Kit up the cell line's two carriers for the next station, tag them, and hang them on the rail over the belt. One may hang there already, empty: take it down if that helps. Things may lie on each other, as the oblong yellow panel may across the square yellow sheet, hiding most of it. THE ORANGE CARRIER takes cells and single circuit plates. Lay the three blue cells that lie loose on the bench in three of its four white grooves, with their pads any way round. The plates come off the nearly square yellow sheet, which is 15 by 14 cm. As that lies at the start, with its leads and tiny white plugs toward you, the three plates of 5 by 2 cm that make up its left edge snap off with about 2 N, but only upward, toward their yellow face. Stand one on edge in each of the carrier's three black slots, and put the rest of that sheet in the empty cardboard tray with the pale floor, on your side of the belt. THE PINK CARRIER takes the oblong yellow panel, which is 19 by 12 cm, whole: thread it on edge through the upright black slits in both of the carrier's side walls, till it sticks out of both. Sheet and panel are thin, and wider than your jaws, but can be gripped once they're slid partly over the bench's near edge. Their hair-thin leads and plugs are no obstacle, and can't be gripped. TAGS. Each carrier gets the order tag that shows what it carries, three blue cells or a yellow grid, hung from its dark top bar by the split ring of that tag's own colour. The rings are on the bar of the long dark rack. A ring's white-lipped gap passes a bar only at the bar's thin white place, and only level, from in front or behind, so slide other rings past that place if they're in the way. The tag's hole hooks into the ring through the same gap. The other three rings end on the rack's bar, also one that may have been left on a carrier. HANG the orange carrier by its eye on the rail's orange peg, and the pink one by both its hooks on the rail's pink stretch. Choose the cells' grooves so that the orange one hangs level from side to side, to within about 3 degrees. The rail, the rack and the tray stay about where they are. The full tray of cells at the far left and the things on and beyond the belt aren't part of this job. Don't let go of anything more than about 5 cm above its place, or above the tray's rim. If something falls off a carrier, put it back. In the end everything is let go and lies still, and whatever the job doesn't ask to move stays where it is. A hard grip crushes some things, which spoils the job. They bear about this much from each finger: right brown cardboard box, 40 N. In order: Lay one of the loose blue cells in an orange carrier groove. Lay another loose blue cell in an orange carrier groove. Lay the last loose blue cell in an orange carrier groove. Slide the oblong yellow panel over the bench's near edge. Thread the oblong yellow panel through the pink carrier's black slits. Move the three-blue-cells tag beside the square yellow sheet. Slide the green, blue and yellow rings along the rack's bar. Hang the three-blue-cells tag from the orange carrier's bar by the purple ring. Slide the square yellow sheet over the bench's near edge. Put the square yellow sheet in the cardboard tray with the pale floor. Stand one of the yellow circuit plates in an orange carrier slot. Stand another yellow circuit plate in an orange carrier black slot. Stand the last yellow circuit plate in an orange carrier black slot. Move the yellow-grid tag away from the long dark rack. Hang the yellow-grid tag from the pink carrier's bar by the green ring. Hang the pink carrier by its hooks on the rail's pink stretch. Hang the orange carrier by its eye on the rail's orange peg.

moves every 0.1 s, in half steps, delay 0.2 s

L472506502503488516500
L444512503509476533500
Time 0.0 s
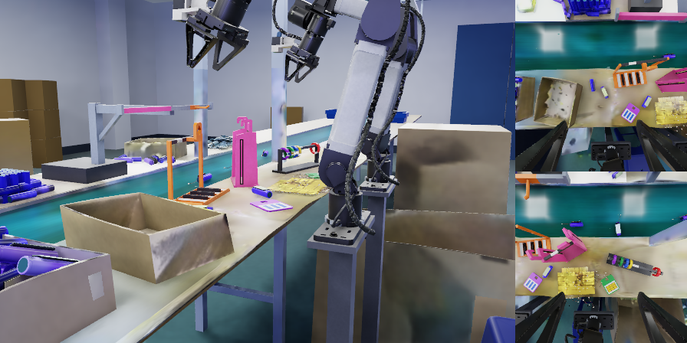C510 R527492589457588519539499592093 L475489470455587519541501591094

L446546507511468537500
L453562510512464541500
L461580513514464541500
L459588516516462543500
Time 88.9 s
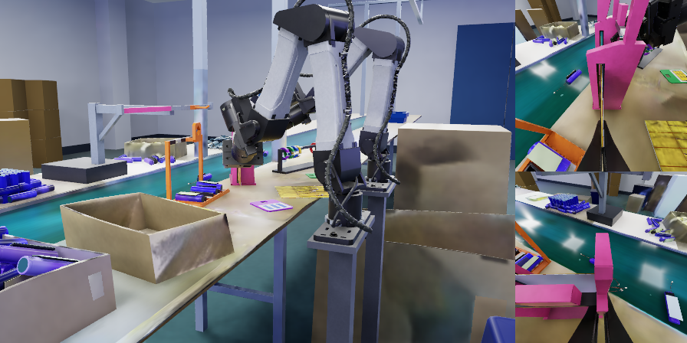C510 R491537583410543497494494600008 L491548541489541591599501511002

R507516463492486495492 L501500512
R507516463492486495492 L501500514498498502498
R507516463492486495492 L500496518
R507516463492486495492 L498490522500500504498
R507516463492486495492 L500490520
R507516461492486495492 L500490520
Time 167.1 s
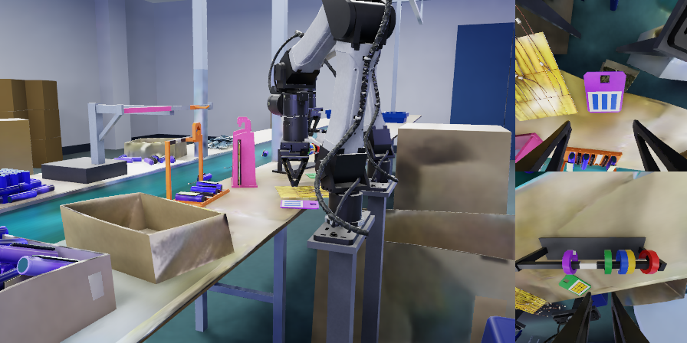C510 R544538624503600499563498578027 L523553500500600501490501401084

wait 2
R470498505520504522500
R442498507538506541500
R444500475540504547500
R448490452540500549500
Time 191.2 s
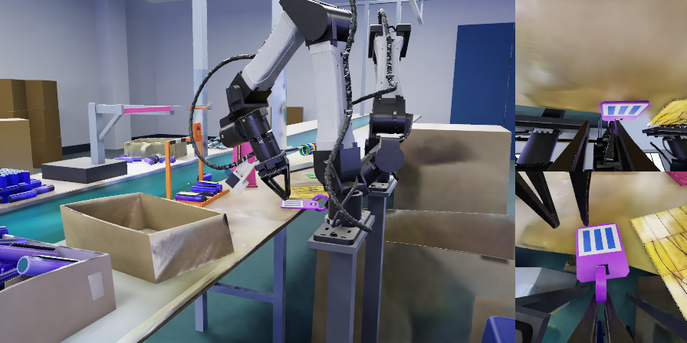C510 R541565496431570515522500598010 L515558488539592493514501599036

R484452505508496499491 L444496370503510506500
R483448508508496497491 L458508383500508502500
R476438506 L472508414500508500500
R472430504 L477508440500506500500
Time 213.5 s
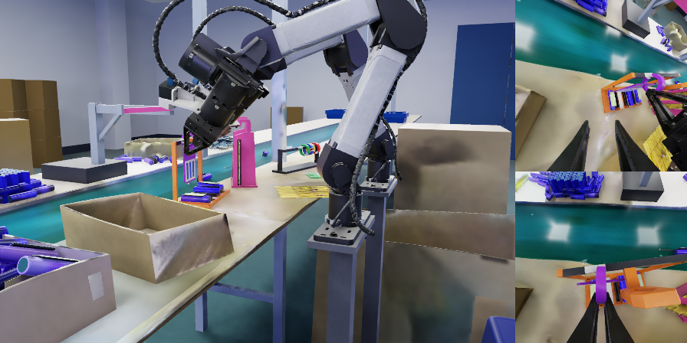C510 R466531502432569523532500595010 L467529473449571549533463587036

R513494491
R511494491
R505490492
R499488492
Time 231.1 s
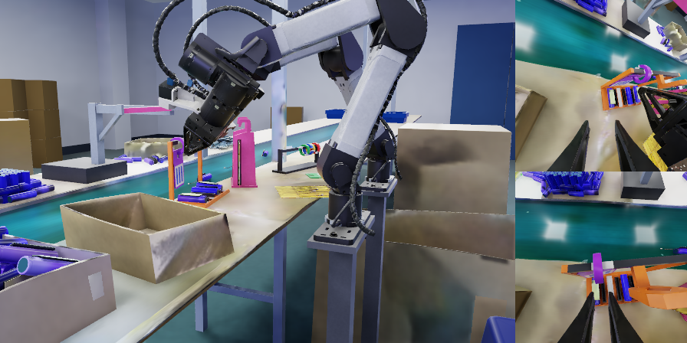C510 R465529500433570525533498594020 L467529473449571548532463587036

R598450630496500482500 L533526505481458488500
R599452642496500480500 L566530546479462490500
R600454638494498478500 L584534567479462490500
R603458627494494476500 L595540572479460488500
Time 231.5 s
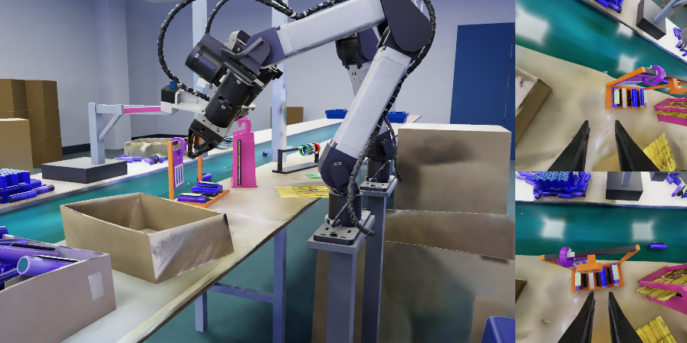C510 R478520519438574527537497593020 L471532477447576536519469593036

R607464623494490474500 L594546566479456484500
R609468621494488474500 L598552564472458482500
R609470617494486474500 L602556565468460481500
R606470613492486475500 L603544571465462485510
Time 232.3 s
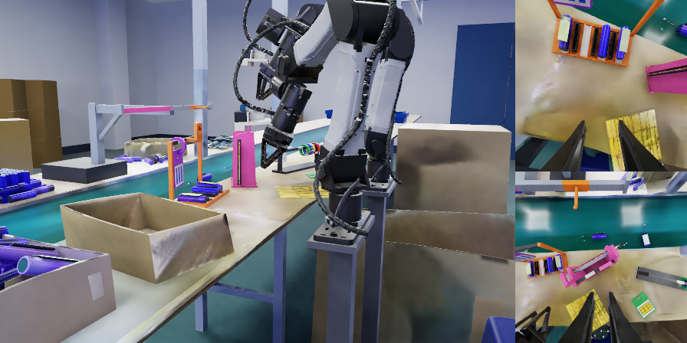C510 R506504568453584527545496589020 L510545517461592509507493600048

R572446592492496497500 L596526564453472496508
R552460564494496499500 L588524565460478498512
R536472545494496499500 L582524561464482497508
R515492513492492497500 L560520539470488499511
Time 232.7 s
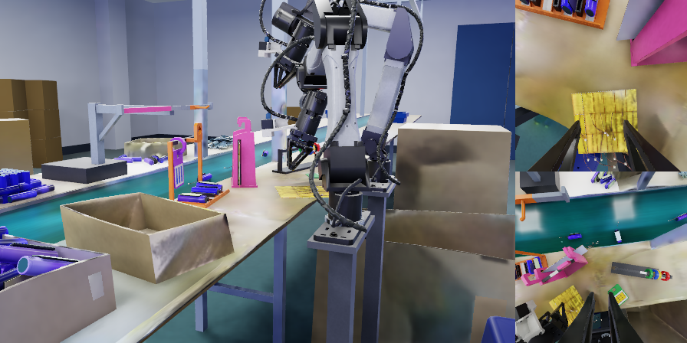C510 R518494590457585531553496584020 L526551538466594492498508600063

R503500492492488499500 L544516522474492500507
R500502482492488501500 L521508488476494502500
R500498482494490503500 L507502469478496502500
R501498484494492503500 L498500458478496504500
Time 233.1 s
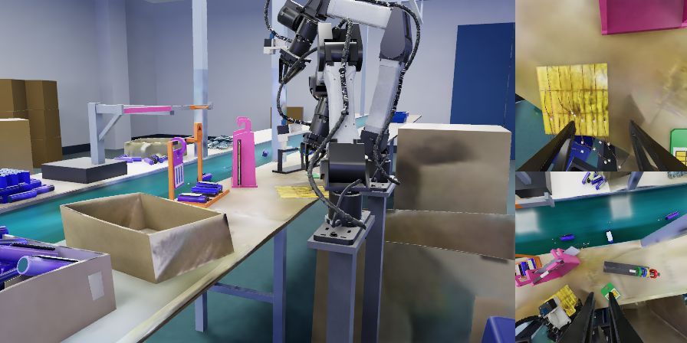C510 R520493593459586530552496585020 L535554551469594488495511599073

R501498484494494503500 L499502460480498504500
R501498488494494503500 L499502464480500504500
R501496492 L499502466482500504500
R501496494 L497502468484500503500
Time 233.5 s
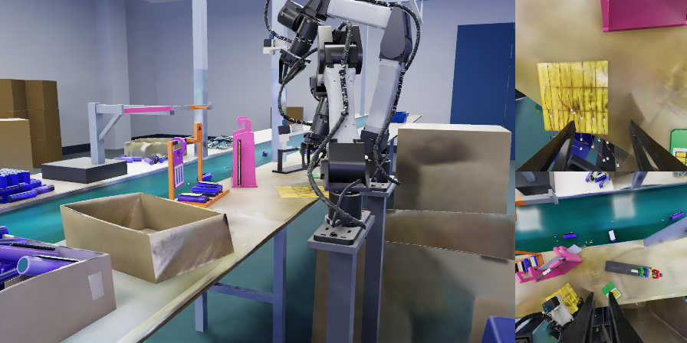C510 R520494592458587527550498586020 L535554550469594485493513599073

R502494496 L498502476488500503500
R502494498 L499502484490500503500
R500494500 L499504490494502503500
R500496500 L500502496
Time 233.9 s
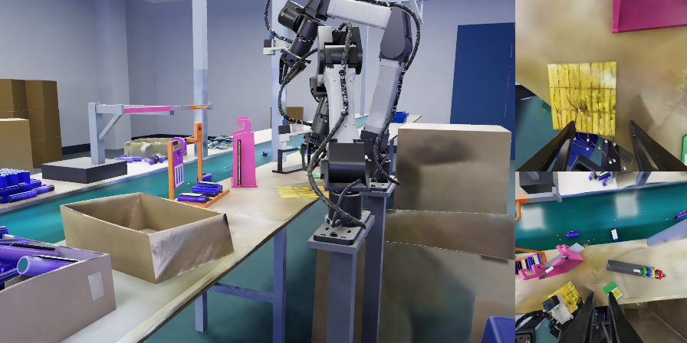C510 R520494591457587525549499587020 L535554547468593480493519598073

hold
L496498502
L496498500
L496498502
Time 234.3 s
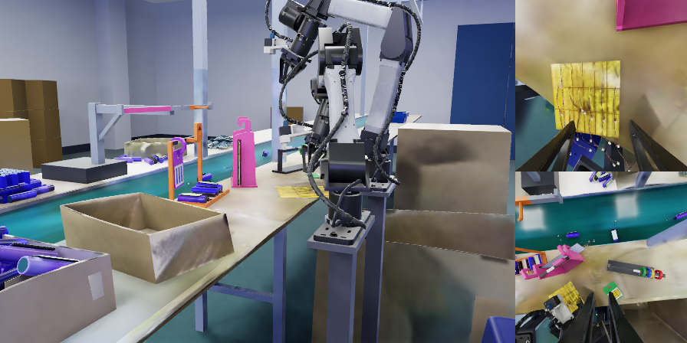C510 R520493591457586526549499587020 L536555546468592478493520598073

hold
hold
hold
L501522506
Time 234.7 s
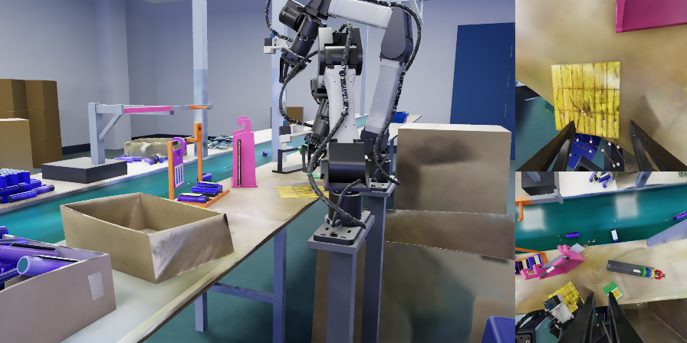C510 R520493591457586526549499587020 L535555546467592478493520598073

L501544510504500500500
L503552510
L503552510
L501544508
L500538504500500498500
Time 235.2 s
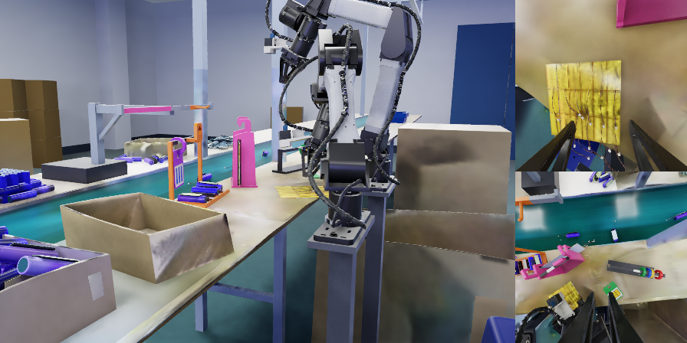C510 R520493591457586526549499587020 L535560546467592479493520598073

L503528506
L503520510502500500500
L502516504
L502512496504502498500
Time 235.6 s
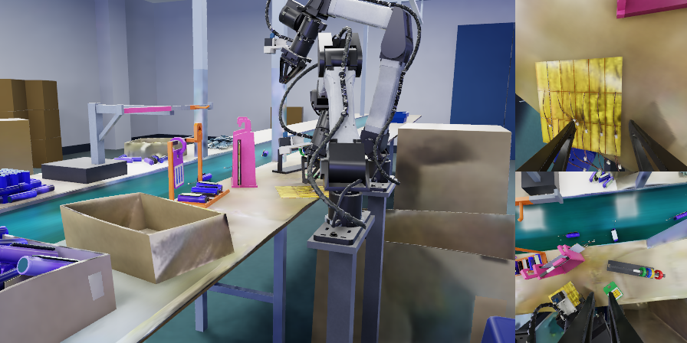C510 R520493591457586526549499587020 L535563546467592478493520598073

L503510488502504498500
L503508484502506498500
L504508478500510498500
L506508473498512496500
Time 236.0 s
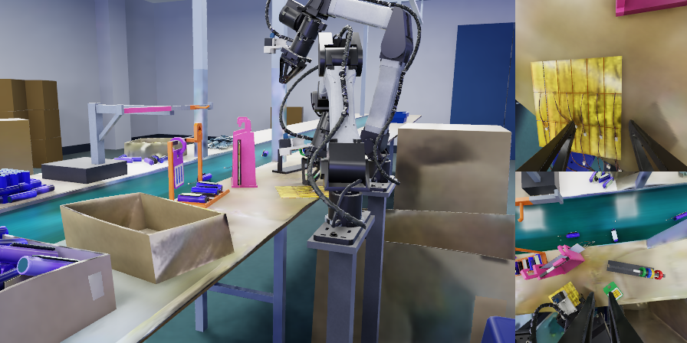C510 R520493591456586526549499587020 L535564545466592481494518598073

L506506471498512496500
L508506471498514496500
L507506467496514496500
L509506465495516494500
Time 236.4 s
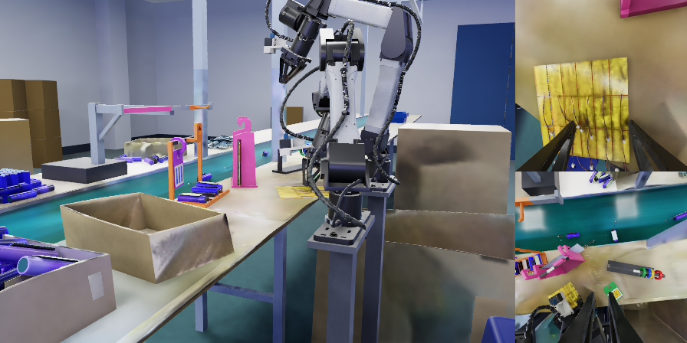C510 R520493591456586526549499587020 L535564542464592484499517599073

L507506465495516494500
L507506465495516494500
L507506467495516494500
L507506467495516494500
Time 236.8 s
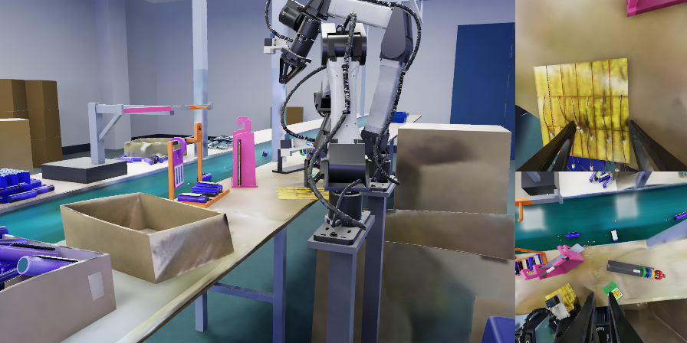C510 R520493591457586526549499587020 L535564537462592486506517598073

L507506465495516494500
L507506465495516494500
L505506465495516494500
L505506467495516494500
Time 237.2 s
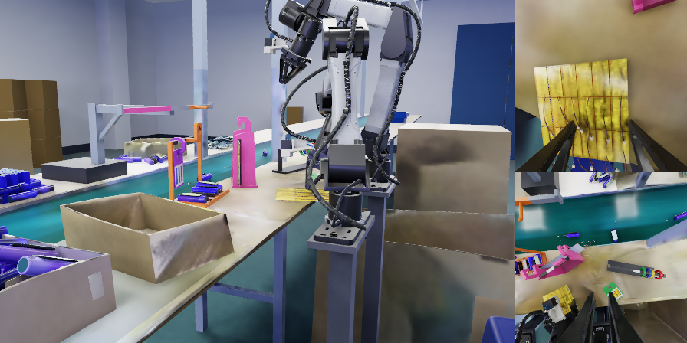C510 R520493591457586526549499587020 L534564533461592488513518598073

L503506466495518494500
L503506466495518494500
L503506466495518494500
L503506468495516494500
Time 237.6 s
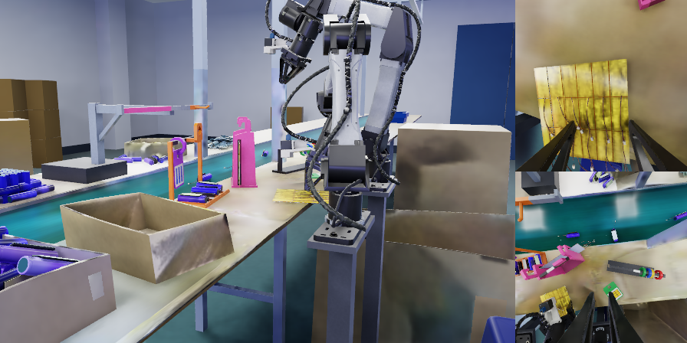C510 R520493591457586526549499587020 L534564529461591491520518596073

L503506468495516494500
L501506468495516494500
L501506466495518494500
L499506466495518494500
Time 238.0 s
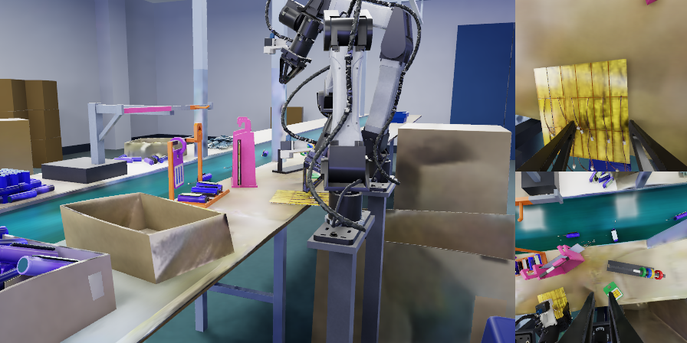C510 R520493591457586526549499587020 L533564525460591494527518595073

L499506466496518496500
L499506468496518496500
L497506468496516496500
L495506466494516497500
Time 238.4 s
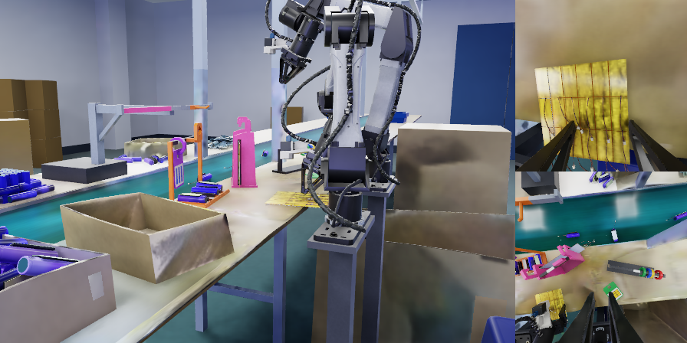C510 R520493591457586526549499587020 L532564520460591497534518592073

L495504466494514497500
L495504466494512497500
L493504470496510496500
L494502474496510496500
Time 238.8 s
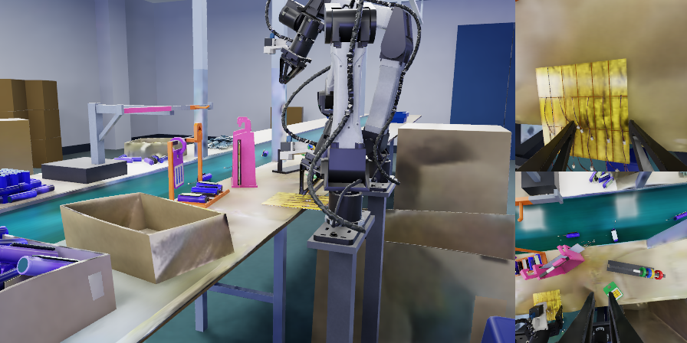C510 R520493591457586526549499587020 L532564516459591499541520589073

L494502476497508494500
L494500478497506494500
L497500486
L501500494
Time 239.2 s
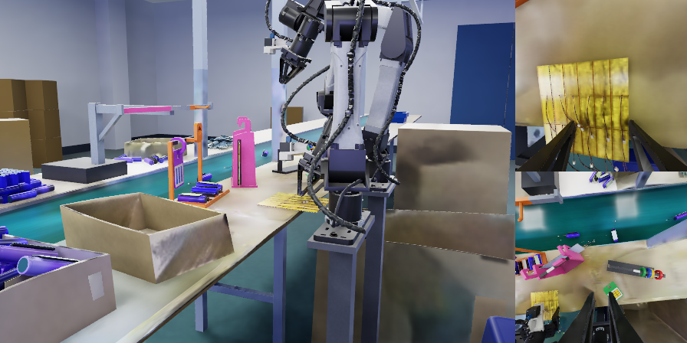C510 R520493591457586526549499587020 L530563512459591499544521587073

L504502498
L504502498
L504502498
L504502498
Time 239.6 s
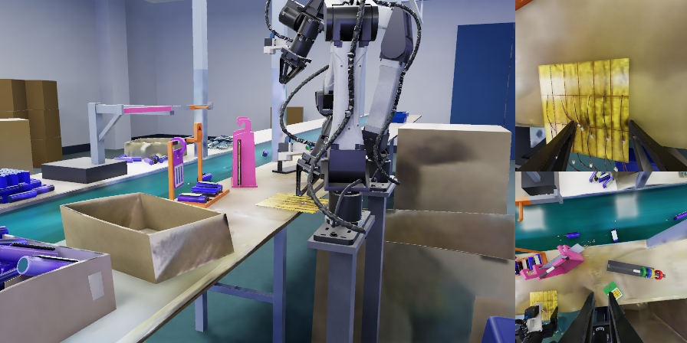C510 R520493591457586526549499587020 L530563512459591498545521587073

L504502498
L504502500
hold
hold
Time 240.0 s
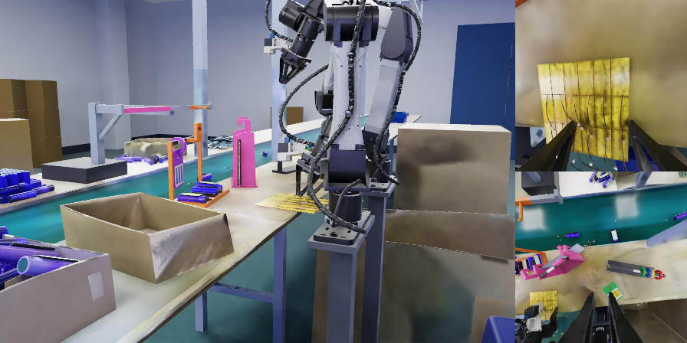C510 R520493591457586526549499587020 L530564511461592498545521587073

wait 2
L502500496500498500500
L501500492498498500500
L505492488492498501500
L507486485484500501500
L507458491488500501500
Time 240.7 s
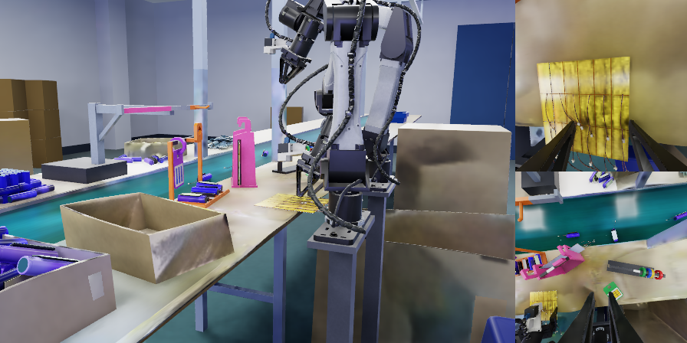C510 R520493591457586526549499587020 L530564511461592498545520587073

L505430506494500503500
L504418524504500504500
L503414534512498503500
L502440522510498503500
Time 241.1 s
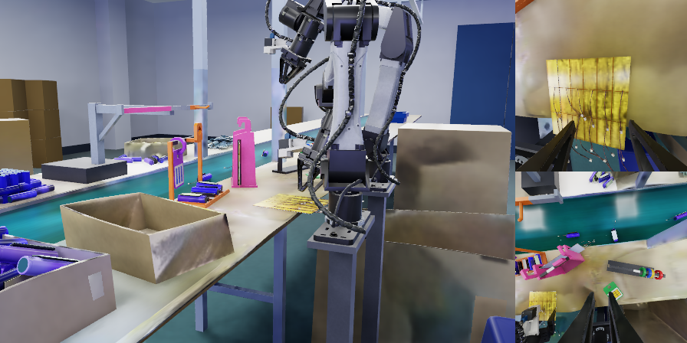C510 R520493591457586526549499587020 L531556512463593496546522586073

L499464510504498504500
L498482500
L498486504
L499486508505498506500
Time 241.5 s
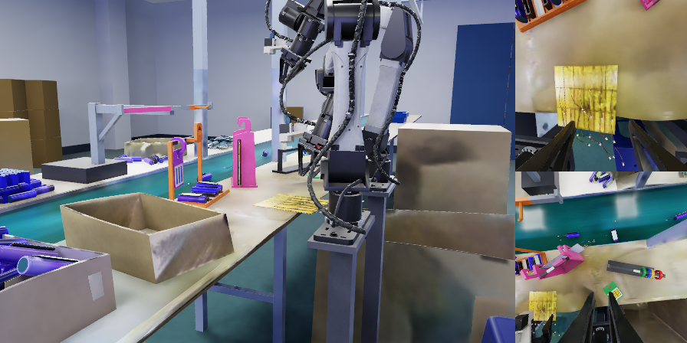C510 R520493591457586526549499587020 L532551513463593497546521586073

L499486510505498506500
L499486510505498506500
L497488508505498506500
L494494505
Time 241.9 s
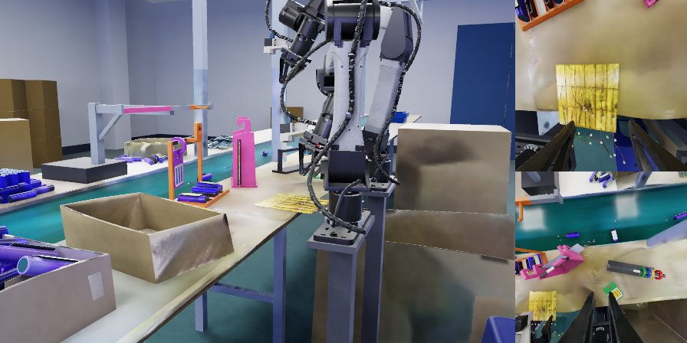C510 R520493591457586526549499587020 L532550514463593498546520587073

L494496501
L496498500
hold
hold
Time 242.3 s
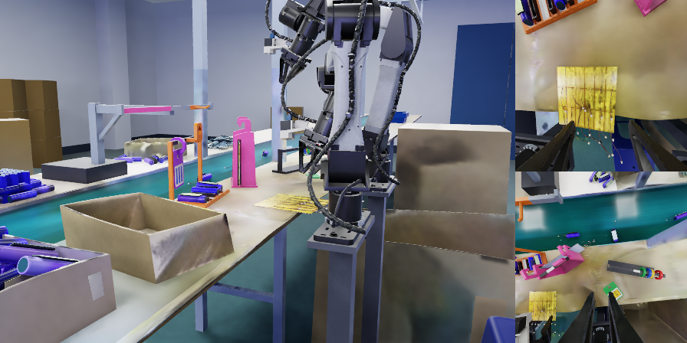C510 R520493591457586526549499587020 L532550514461592498544521587073

hold
hold
L497496490491512517500
L494490476481522538500
L511494469470536551500
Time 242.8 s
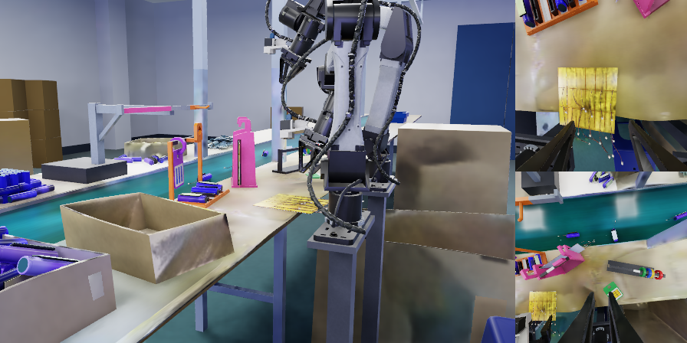C510 R520493591457586526549499587020 L532549514459591498545522587073

L521502464463544557500
L527510462457550562500
L527508460457550564500
L524506458457552564500
